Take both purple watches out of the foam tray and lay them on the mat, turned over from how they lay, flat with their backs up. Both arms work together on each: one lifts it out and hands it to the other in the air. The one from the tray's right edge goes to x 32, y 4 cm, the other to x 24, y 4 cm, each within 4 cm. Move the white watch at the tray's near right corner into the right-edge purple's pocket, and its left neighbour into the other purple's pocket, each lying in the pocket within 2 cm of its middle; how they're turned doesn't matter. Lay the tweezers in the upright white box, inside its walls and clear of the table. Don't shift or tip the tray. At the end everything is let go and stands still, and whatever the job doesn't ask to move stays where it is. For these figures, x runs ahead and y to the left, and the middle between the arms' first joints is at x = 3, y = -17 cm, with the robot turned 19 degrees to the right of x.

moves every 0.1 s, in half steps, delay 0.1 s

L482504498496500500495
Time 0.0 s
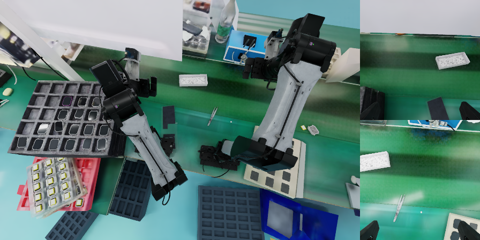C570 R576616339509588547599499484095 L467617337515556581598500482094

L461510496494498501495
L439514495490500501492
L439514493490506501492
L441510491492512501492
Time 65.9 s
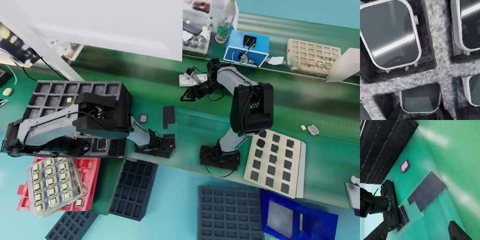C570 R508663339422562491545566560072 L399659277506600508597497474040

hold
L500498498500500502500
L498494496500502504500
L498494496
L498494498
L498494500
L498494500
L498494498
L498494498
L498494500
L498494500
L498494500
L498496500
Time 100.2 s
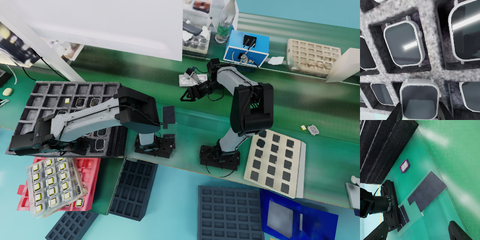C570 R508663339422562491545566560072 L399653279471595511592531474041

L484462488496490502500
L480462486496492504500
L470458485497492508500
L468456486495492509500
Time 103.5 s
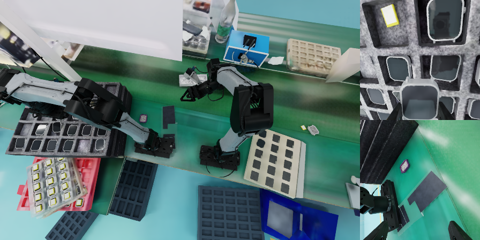C570 R508663339422562491545566560072 L373645311478597505597522490041

L470508558497484488500
L476508551497486488500
L485510540497488488500
L492510531495490489500
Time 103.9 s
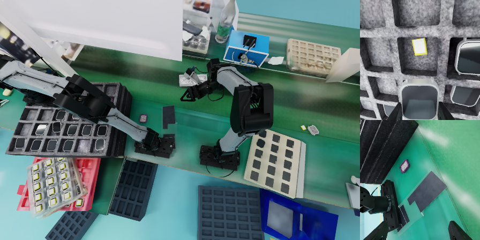C570 R508663339422562491545566560072 L365645322479598504598521495041

L498510520495492489500
L504516514495494489500
L507522507494494487500
L507524505494496487500
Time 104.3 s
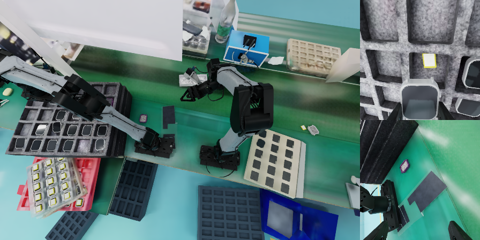C570 R508663339422562491545566560072 L362646326481598503598519499041

L505524507495498489500
L507522505495500491500
L508522503495500491500
L508522501495500491500
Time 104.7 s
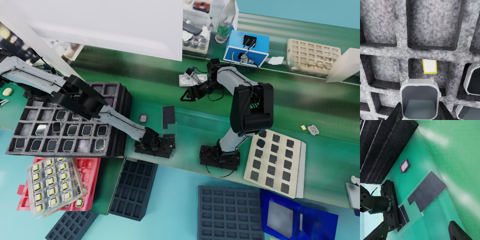C570 R508663339422562491545566560072 L361648327484599502599516500041

L508520499495500493500
L508518499495500493500
L508514499495500494500
L508514499495500494500
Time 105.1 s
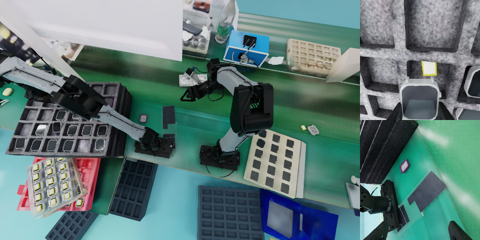C570 R508663339422562491545566560072 L361649327486599501599514501041

L508514499495502494500
L508514499495502494500
L508512499497502494500
L508510499497502494500
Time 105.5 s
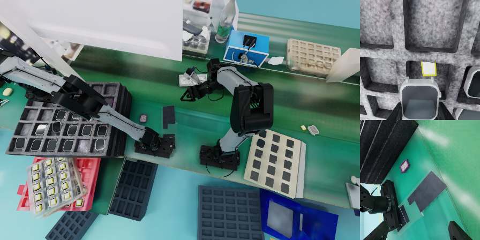C570 R508663339422562491545566560072 L362650327486599500599514501041

L506508499
L504504500
hold
hold
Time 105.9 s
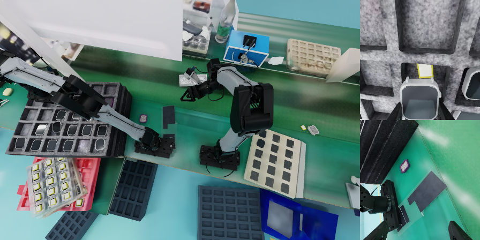C570 R508663339422562491545566560072 L362651327488599499599512500041

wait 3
L499504506
L499510512500502498500
L499518512500502496500
L499524510499502494500
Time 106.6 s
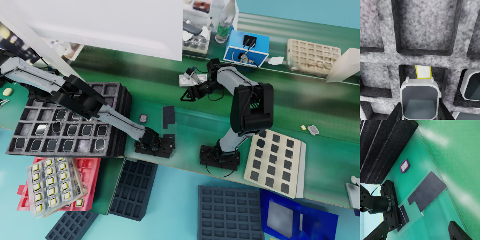C570 R508663339422562491545566560072 L363652328489599499599511499041

L500516504
L500508502
L500504502500500498500
L500504504
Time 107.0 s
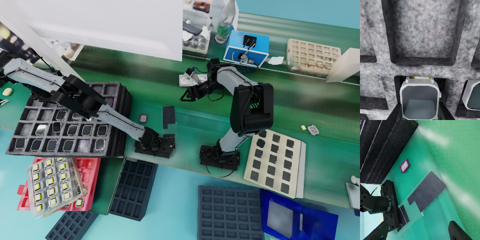C570 R508663339422562491545566560072 L363655329492600498600508499041

L501504506502500498500
L501504510
L501504512504500500500
L501504510506500499500
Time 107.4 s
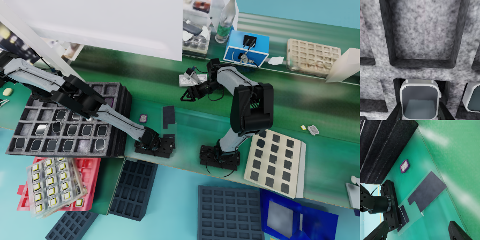C570 R508663339422562491545566560072 L363655329492600498600508498041

L499502508508500497500
L499506506517500492500
L499510506527500487500
L501508512527502487500
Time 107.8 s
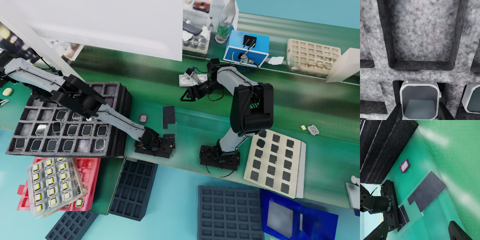C570 R508663339422562491545566560072 L363656329493600499600507498041

L501506512521502490500
L503500512513502494500
L503500512510502497500
L503500512510500497514
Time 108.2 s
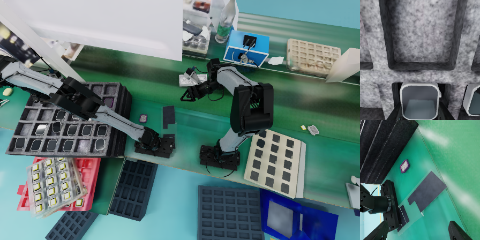C570 R508663339422562491545566560072 L363657329497600505600503498041

L503500512510500497500
L501500510508500499496
L503500508508500499500
L501500508506500499500
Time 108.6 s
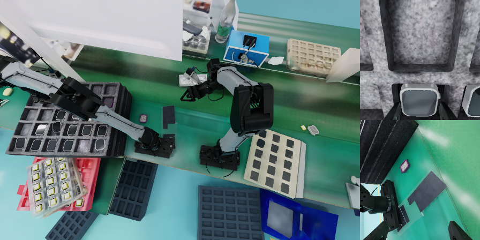C570 R508663339422562491545566560072 L363657330498600507600503498047

hold
hold
hold
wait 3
L500498496
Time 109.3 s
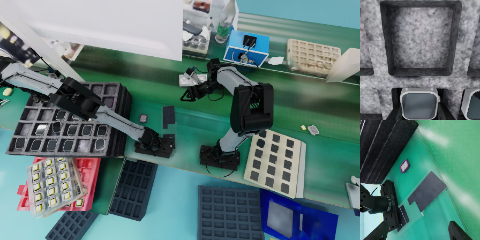C570 R508663339422562491545566560072 L363657331499599510600502498043

L500498496
hold
hold
hold
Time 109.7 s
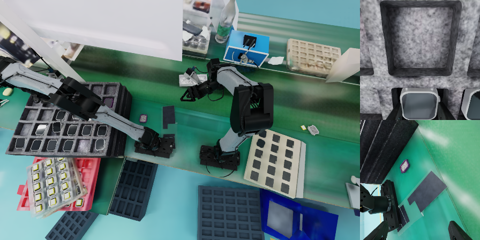C570 R508663339422562491545566560072 L363657331498599510600502498043

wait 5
L500496496
L499492494
L499490492
L501486492
L501482492
L501476492
L501474492
L501476494
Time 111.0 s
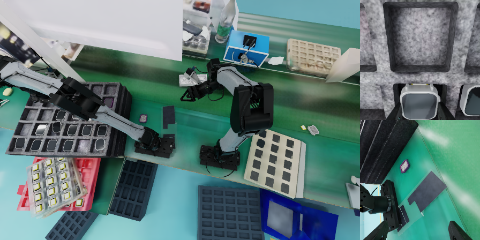C570 R508663339422562491545566560072 L363655331497599510600503498043

L501490494
L503502494499500494500
L505512493499500490500
L505516493499500490500
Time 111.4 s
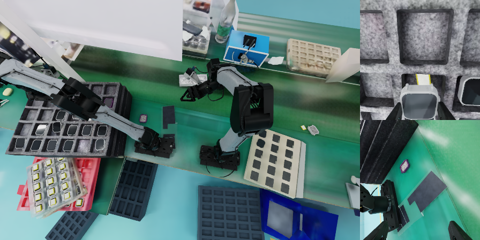C570 R508663339422562491545566560072 L362651331494599511600506498043

L505514493499500490500
L503514494499500490500
L507512495499500490500
L510506497499500492500
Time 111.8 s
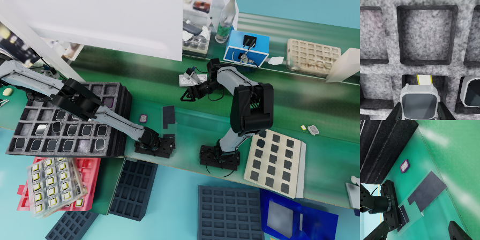C570 R508663339422562491545566560072 L362652330495599510600505499043

L514500498499502492500
L516498498499502492500
L516500498499500492500
L516500496497500492500
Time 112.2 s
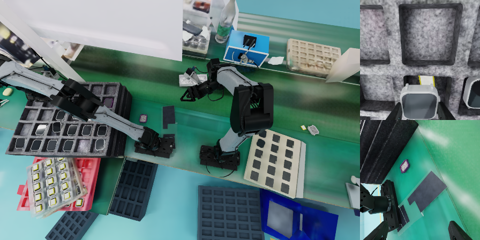C570 R508663339422562491545566560073 L361653330495599511600505498043

L516500496497500492500
L516500496497500492500
L516500496497500492500
L516500496497500492500
L516500496497500492500
L516500496497500492500
L516500496497500492500
L515500494497500492500
L515500494497500492500
L515500494497500492500
L516500496497500492500
L515500494497500492500
L515500494497500492500
L516500496492498501495
L514498500487498508495
L510494499482496514495
